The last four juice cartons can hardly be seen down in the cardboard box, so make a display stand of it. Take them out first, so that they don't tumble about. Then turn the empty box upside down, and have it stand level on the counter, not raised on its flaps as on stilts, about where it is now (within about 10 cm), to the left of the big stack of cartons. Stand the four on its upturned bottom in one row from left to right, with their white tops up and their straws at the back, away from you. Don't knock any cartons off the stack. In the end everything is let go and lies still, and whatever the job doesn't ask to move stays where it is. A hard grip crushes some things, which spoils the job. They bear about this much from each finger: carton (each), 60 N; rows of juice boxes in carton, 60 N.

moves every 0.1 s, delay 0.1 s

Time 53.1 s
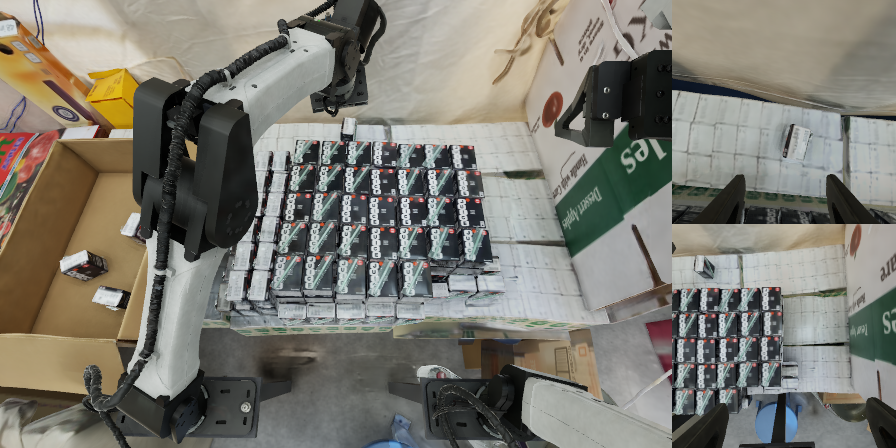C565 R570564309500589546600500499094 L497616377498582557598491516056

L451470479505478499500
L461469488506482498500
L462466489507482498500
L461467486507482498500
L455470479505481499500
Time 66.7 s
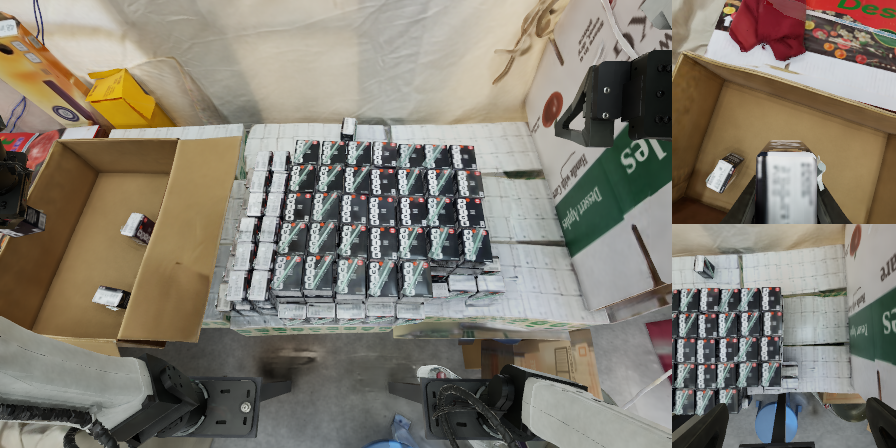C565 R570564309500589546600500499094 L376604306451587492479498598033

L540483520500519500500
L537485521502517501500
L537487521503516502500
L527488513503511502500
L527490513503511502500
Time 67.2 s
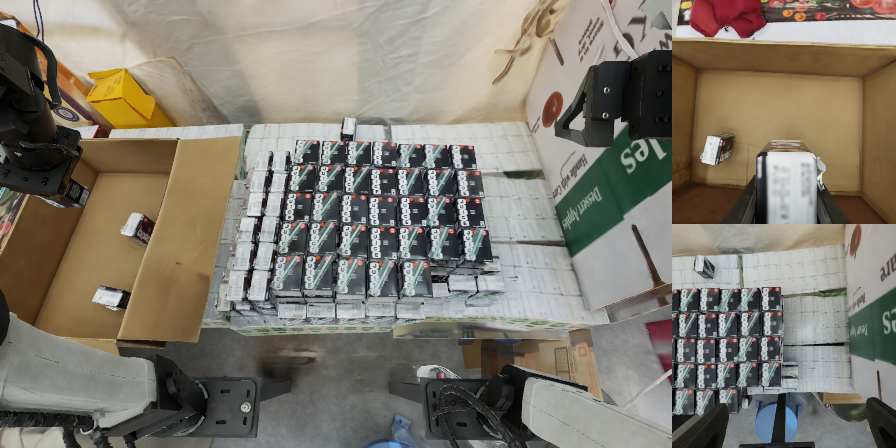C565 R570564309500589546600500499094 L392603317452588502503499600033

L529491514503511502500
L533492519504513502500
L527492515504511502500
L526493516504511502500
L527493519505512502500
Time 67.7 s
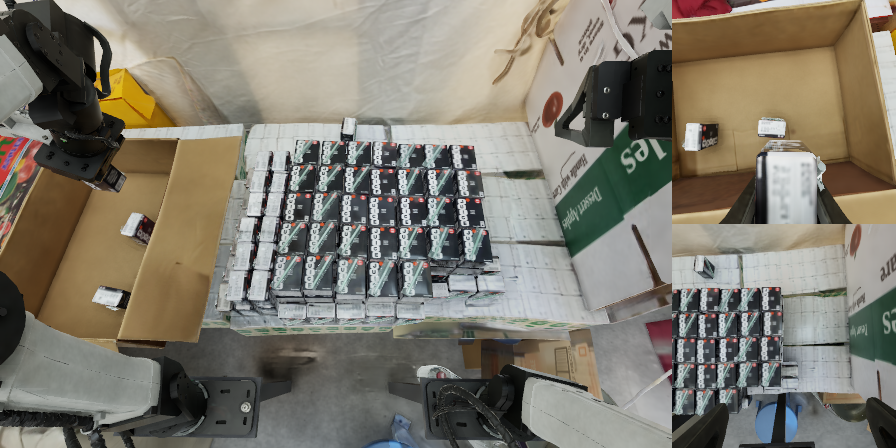C565 R570564309500589546600500499094 L403603324453588510517499598033

L531494524505514503500
L526494521505511502500
L525496522504511502500
L525497525504511502500
L531498531504514502500
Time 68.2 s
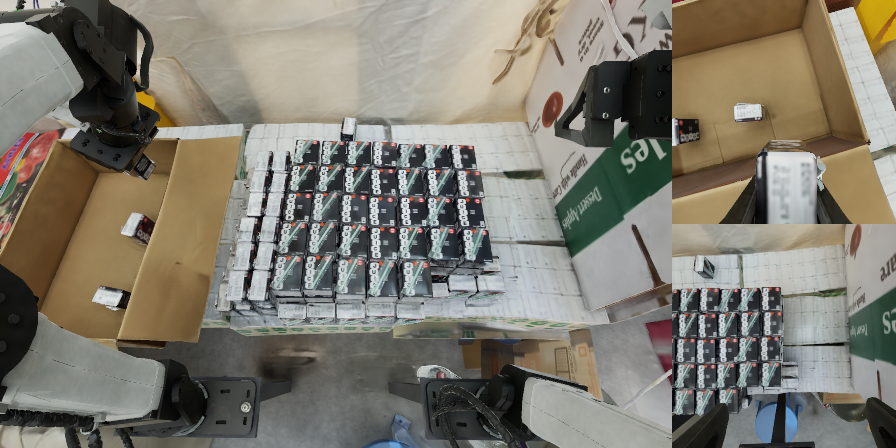C565 R570564309500589546600500499094 L414603330454587518532497595033

L525495528505512502500
L525493529506512502500
L526492531506512502500
L532493536507514502500
L527494530506512501500
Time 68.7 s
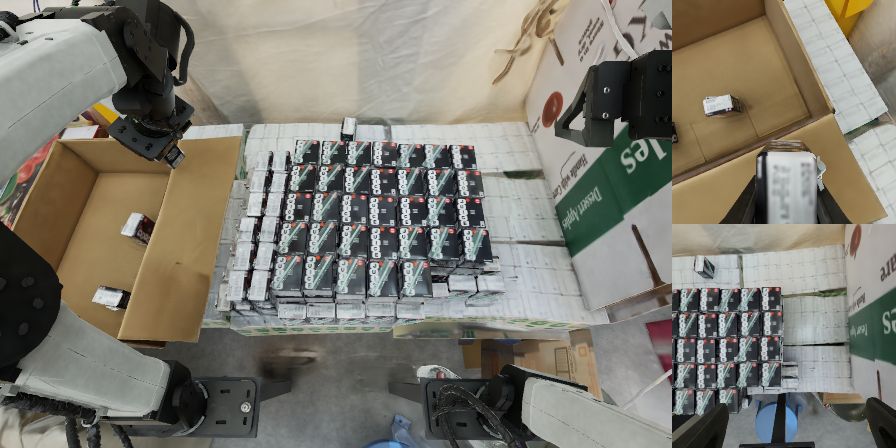C565 R570564309500589546600500499094 L426604340457586526547497588033

L527494529506512501500
L527492531506512501500
L533492536507514501500
L528493530506512501500
L529494530506513501500
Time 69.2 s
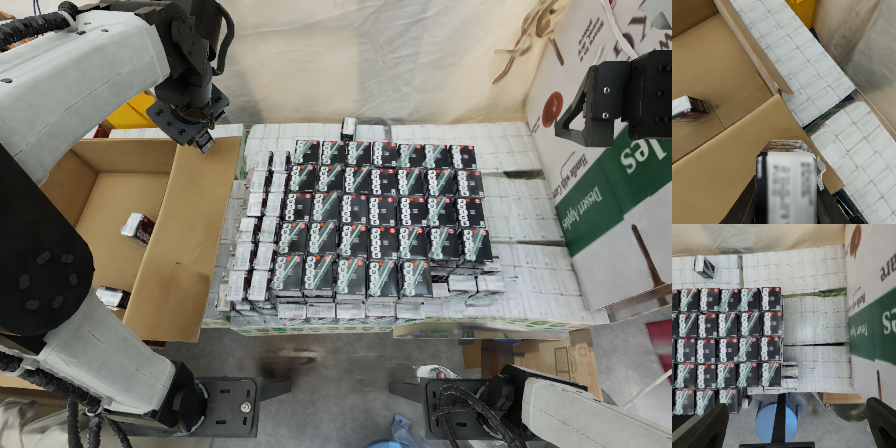C565 R570564309500589546600500499094 L438605349462586535561495579033

L529493531506513501500
L535492537507515500500
L530492530506512500500
L531493530506513500500
L531493531506513500500
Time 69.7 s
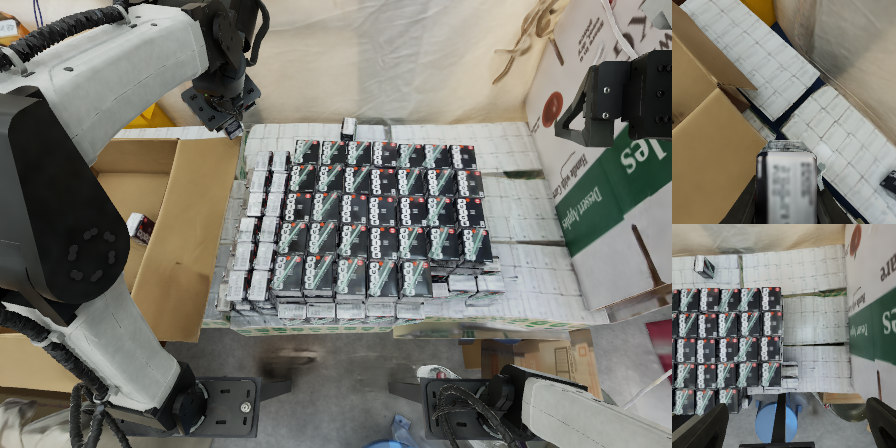C565 R570564309500589546600500499094 L448606357467585541572495569033

L537493536506515500500
L531493530506513500500
L532493530506513500500
L533492530506514500500
L538492536507516499500
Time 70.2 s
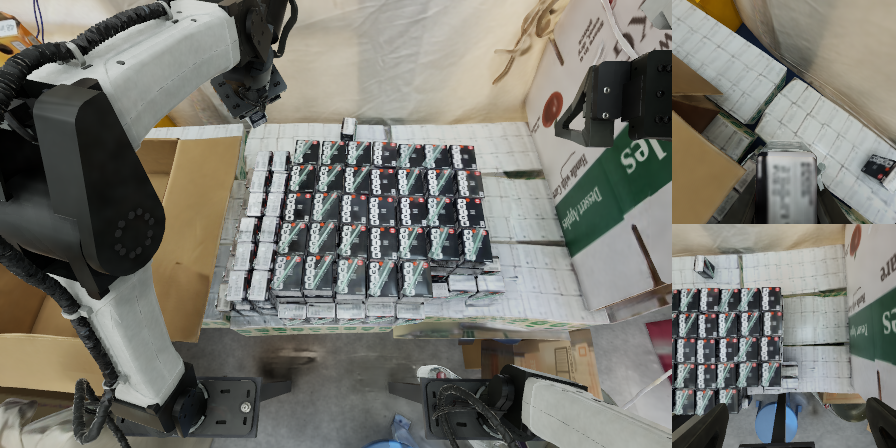C565 R570564309500589546600500499094 L459607367473584547582495557033

L532493528506513499500
L533494528506513499500
L534493531506514499500
L540493536506516499500
L532494527505514500500
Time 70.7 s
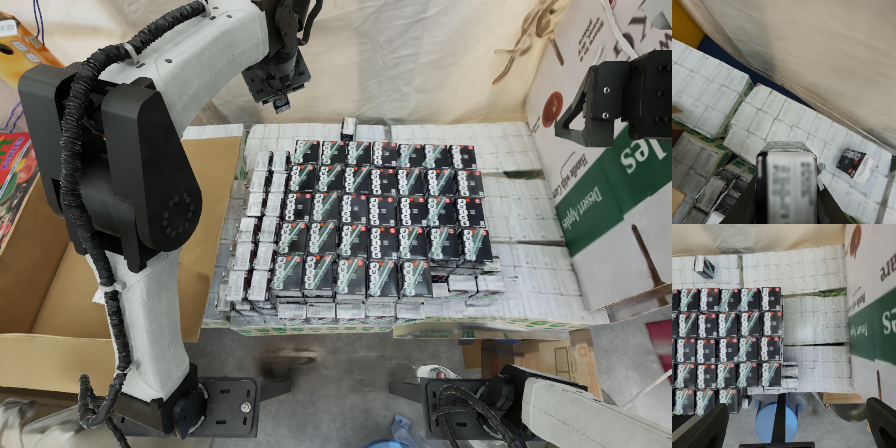C565 R570564309500589546600500499094 L471607377481582554590492543033

L531504522502515500500
L530512520500517501500
L531516524501518501500
L527527517498518502500
L522534511497518502500
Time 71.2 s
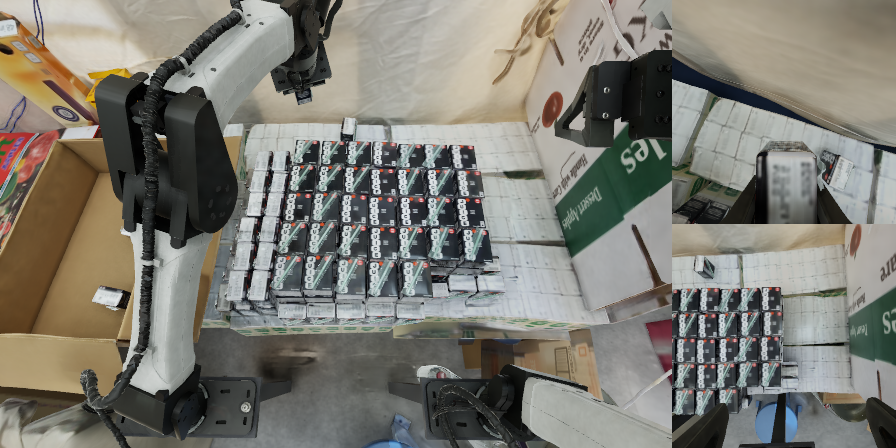C565 R570564309500589546600500499094 L481614385490583554596495526033

L518535511498518502500
L514521512501514500500
L511524511501513500500
L508530510500512500500
L507539508499513501500
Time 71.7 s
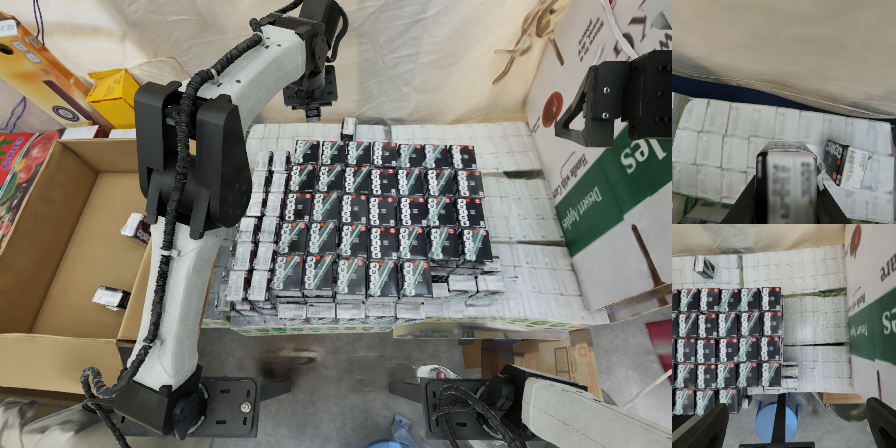C565 R570564309500589546600500499094 L485626385496586550599499510033

L505536506498510501500
L503534505499508500500
L502526507502505499500
L501522509503504498500
L501518510504503498500
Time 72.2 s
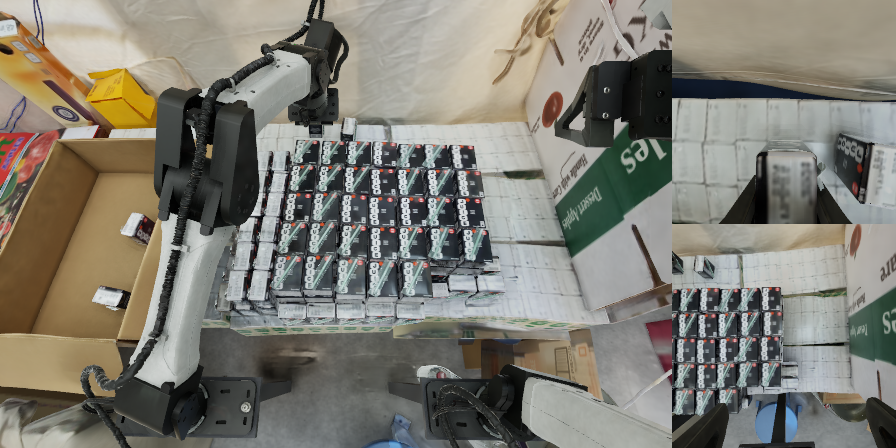C565 R570564309500589546600500499094 L486639384497589546600502502033

L501517509503502498500
L500516508503501498500
L500515507503501498500
L500514506503501498500
L500514506503501498500
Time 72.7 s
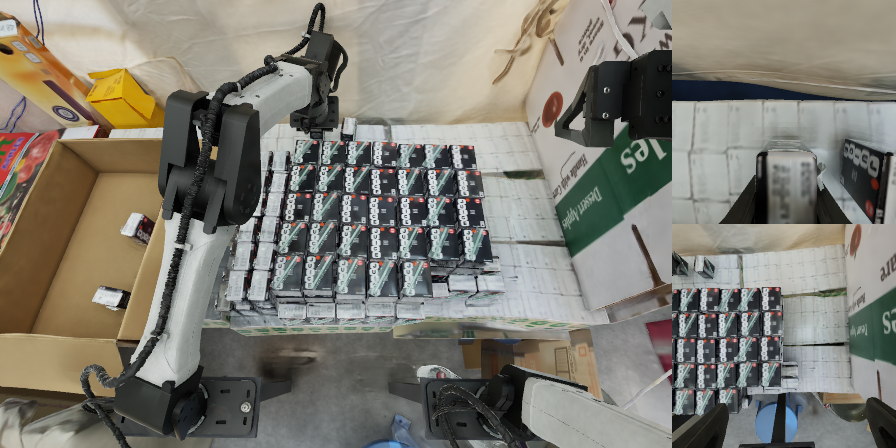C565 R570564309500589546600500499094 L486643385498589546600502501033

L500514507503501498500
L500514507503501498500
L500512506502501498500
L500509505
L500506505502501498500
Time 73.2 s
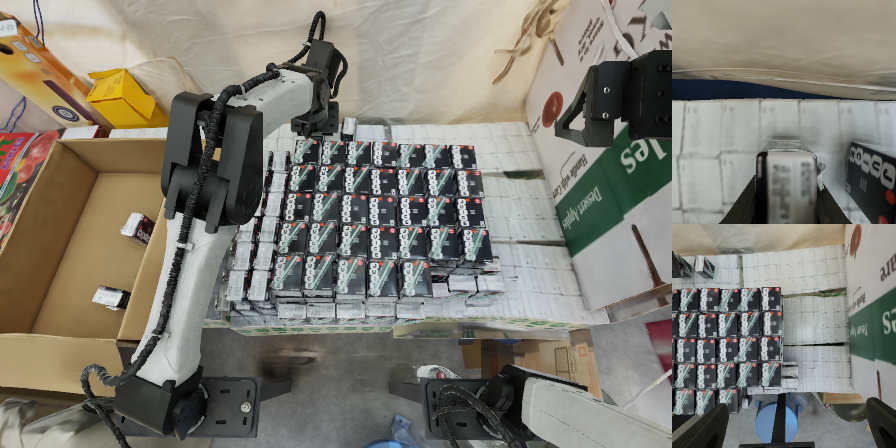C565 R570564309500589546600500499094 L486647385498589546600502501033

L500504506503501498500
L499504506503501498500
L499504506503501498500
L499502505
L500500504
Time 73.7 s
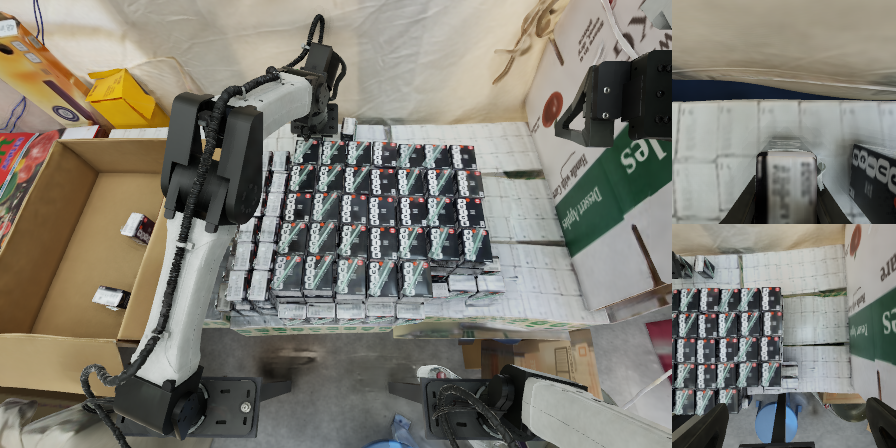C565 R570564309500589546600500499094 L486648386499588548600501500033

L501500502
hold
hold
hold
hold
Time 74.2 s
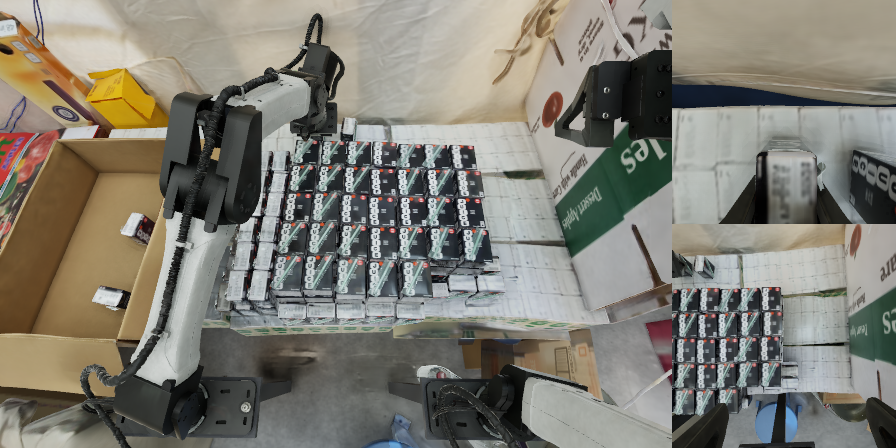C565 R570564309500589546600500499094 L486648387500587549600500500033

L500499499499500500524
L500499499499500500524
L500498499499500500515
L500496499
L500489499
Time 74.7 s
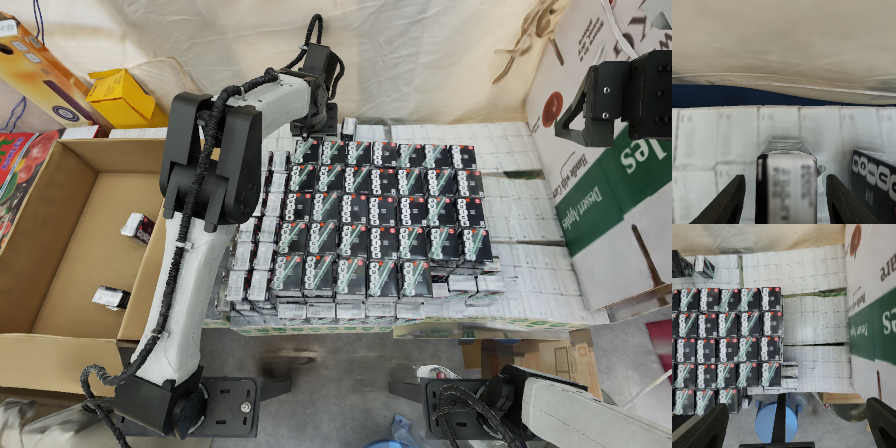C565 R570564309500589546600500499094 L486648387500587549600500500057

L500481499
L500463499
L501445500501500500500
L501425501504501499500
L500411499506501498500
L500420499506501498500
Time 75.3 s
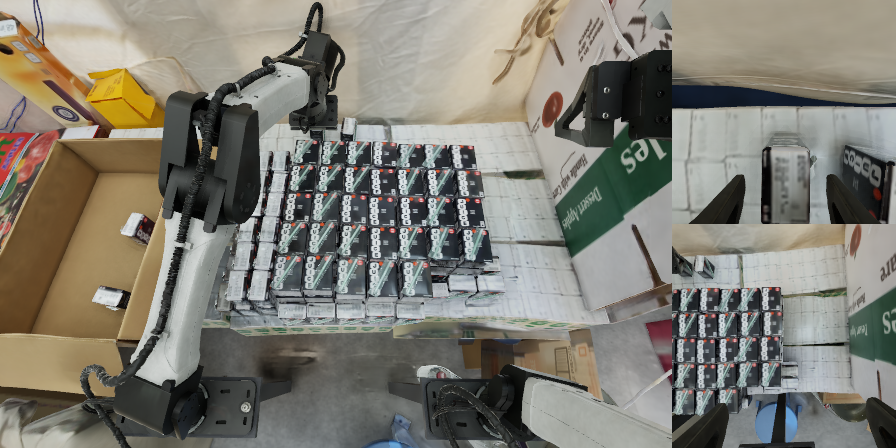C565 R570564309500589546600500499094 L486640386500588547600501500056

L496413495507501497500
L490413488506502497500
L489432486504502498500
L481446478
L474463469499501500500
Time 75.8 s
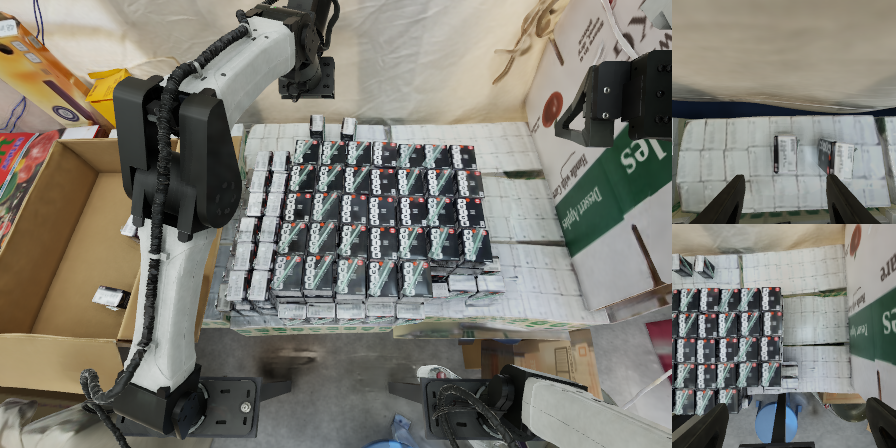C565 R570564309500589546600500499094 L484616385503584554600497498057

L471472464498502500500
L470470467500502499500
L470468468502502499500
L472467470504503498500
L482470481505503498500
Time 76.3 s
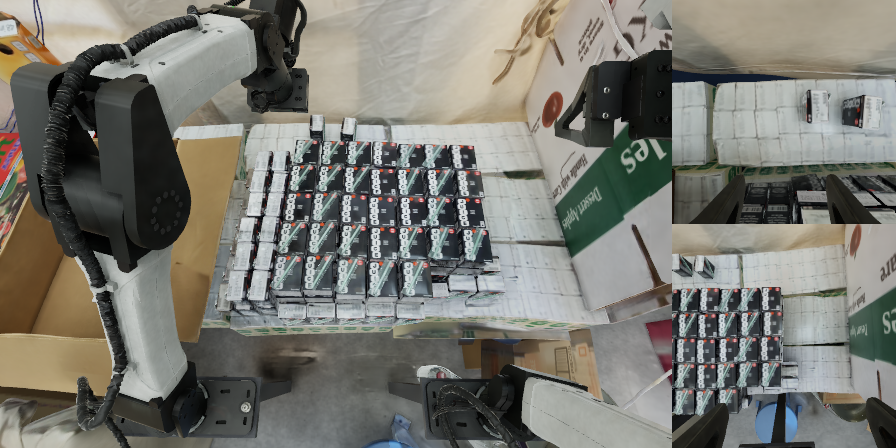C565 R570564309500589546600500499094 L471615369502589546600499497057

L482473481504503498500
L481476478504503499500
L475479468502503499500
L481476478503502499500
L480474480504502499506
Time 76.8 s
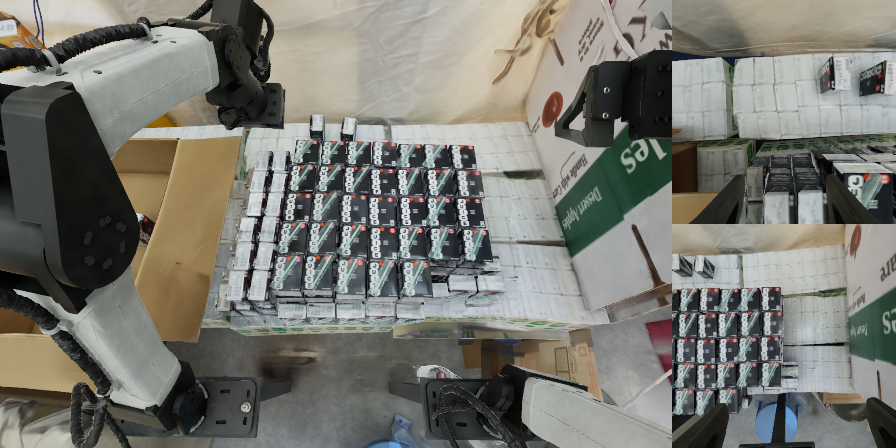C565 R570564309500589546600500499094 L462614359503590544600499495057

L480477476503503499505
L474482466501503499500
L480480475502502499500
L481479476503502499500
L481482473502503499500
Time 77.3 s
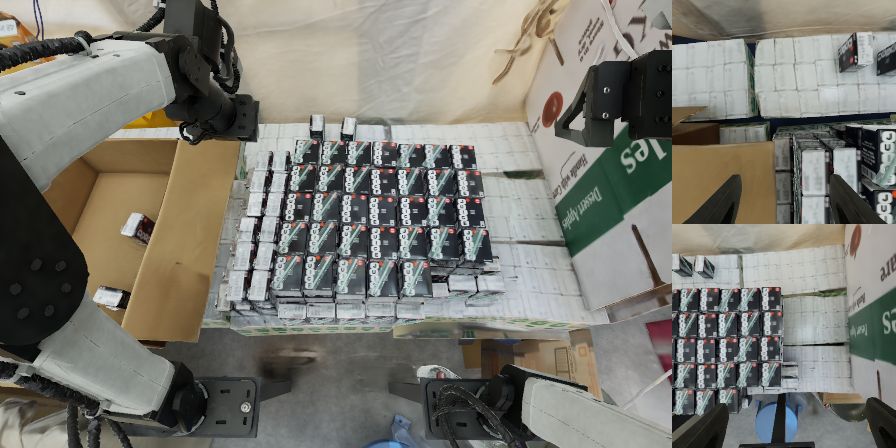C565 R570564309500589546600500499094 L453611351503590544600499494062

L476485464500503499500
L481484474
L482484473500503500500
L482487468499504500500
L476490459497504500500
